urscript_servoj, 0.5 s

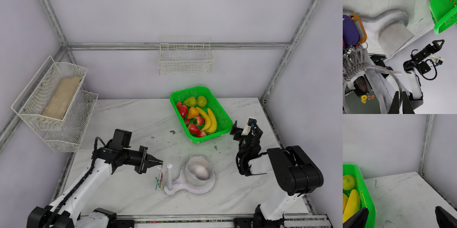R joints 6 100 25 71 23 0, 424 -325 153, 95 -30 -6, -30 -95 3, 92. L joints -16 66 45 -36 54 -94, 208 98 190, 7 -87 -49, 83 -22 51, 4. Camera -127 58 889, 65 -1 -76, -1 -100 0
servoj([0.1127, 1.7433, 0.4434, 1.2337, 0.4100, -0.0011]) # right
rq_move(0) # right
servoj([-0.2809, 1.1546, 0.7931, -0.6201, 0.9498, -1.6383]) # left
rq_move(245) # left

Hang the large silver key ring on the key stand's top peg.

servoj([-0.2819, 1.1549, 0.7859, -0.6146, 0.9349, -1.6481]) # left
rq_move(255) # left
